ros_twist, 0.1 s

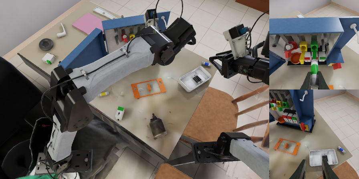R 283 -263 251, 74 35 -57, 43 -90 0, 30. L 378 -29 239, 81 15 -56, 17 -99 -1, 14. Camera -60 53 693, 46 -5 -88, -6 -100 2

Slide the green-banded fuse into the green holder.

right_twist: {linear: {x: 0.000, y: 0.000, z: 0.000}, angular: {x: 0.00, y: 0.00, z: 0.00}}
right_gripper: {position: 0.029}
left_twist: {linear: {x: 0.044, y: 0.002, z: -0.026}, angular: {x: 0.00, y: 0.00, z: 0.00}}
left_gripper: {position: 0.000}
